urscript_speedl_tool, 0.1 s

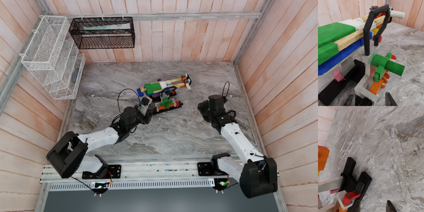R 227 834 463, -18 69 70, 55 66 -51, 30. L -44 806 449, 64 27 72, 75 0 -67, 35. Camera 966, -1 87 49, 100 1 0

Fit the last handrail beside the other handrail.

speedl(in_tool([0.138, 0.184, -0.024, -1.00, -0.27, -0.28]), a=5) # right
rq_move(171) # right
speedl(in_tool([0.000, 0.000, 0.000, 0.00, 0.00, 0.00]), a=5) # left
rq_move(161) # left
